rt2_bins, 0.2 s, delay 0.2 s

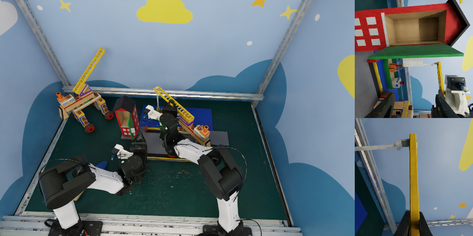R 496 -53 250, 100 -6 3, -3 -2 100, 10. L 352 81 161, 100 8 0, 1 -4 100, 55. Camera -115 -76 901, 62 -1 -78, 3 -100 3

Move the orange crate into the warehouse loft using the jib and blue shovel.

0 128 128 128 128 128 128 239 124 135 129 154 140 122 100
